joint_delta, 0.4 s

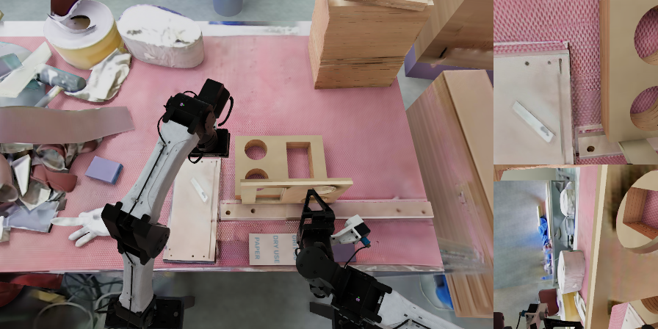R joints 63 64 42 -6 55 111, 263 -103 235, 96 7 -27, -27 -5 -96, 80. L joints -22 126 135 -91 2 -22, 409 141 180, 11 -7 -99, -1 -100 7, 59. Camera 77 40 917, 38 1 -93, 4 -100 1

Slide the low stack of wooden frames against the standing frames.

done
